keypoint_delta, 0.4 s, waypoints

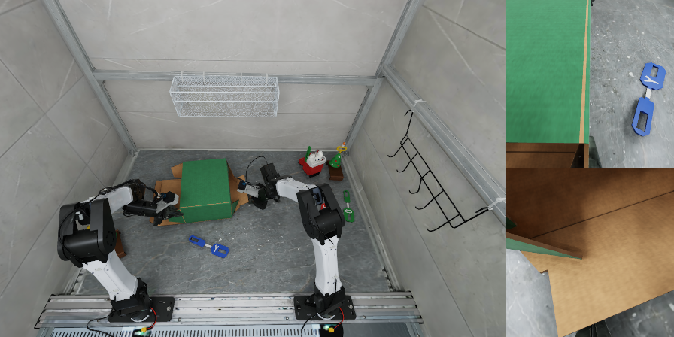R 7 858 533, -57 81 15, 22 -2 97, 0. L -270 788 430, 84 53 12, 15 -1 -99, 2. Camera 876, 2 76 65, 100 -2 0

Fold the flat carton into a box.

R498499498499501501499501501 L500500500499500505501500496
